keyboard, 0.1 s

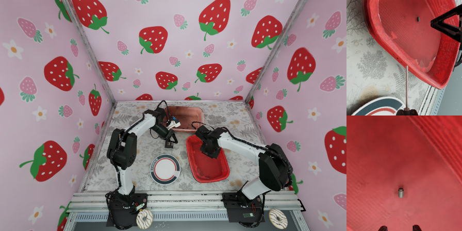R 210 806 356, 8 99 10, 85 -1 -53, 22. L 14 744 407, 71 64 -29, 45 -73 -51, 4. Camera 878, 0 77 63, 100 0 0

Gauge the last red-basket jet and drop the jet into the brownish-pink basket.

R> d1 f10 w2 e1 L> x4
